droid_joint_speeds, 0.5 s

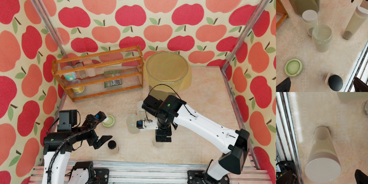R joints 54 97 94 -87 0 -36, 178 -57 193, 2 1 -100, 100 0 2, 95. L joints 3 44 53 -69 39 48, 170 208 226, 43 -61 -67, -83 -56 -2, 95. Camera -97 33 919, 57 3 -82, 2 -100 -2

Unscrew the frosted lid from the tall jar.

[0.00, 0.00, -0.06, 0.04, 0.00, 0.00, 0.00, 0.00, 0.00, 0.00, 0.00, 0.00, 0.00, 0.00]
